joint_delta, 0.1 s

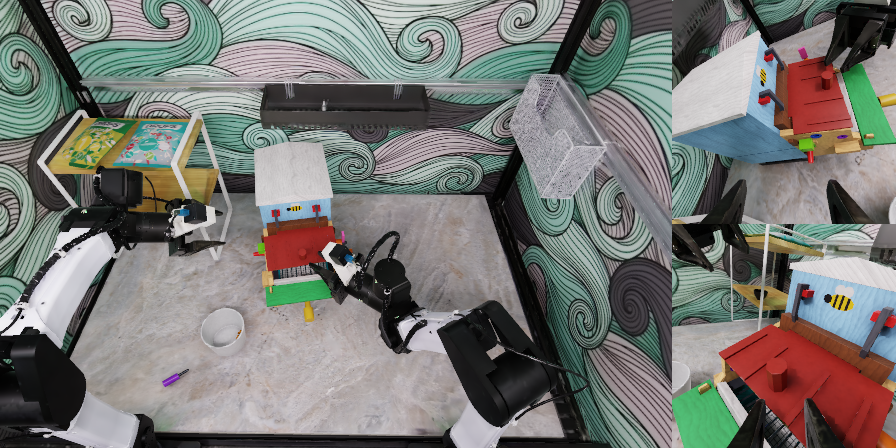R joints 30 96 36 57 -26 -11, 351 -22 201, 57 82 -4, 81 -56 18, 28. L joints 3 89 81 -46 53 79, 372 182 284, 39 -79 -48, -87 -14 -47, 58. Camera -124 -68 885, 65 1 -76, 1 -100 0

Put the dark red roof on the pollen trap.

R494451479461484503501 L500500500500500500501
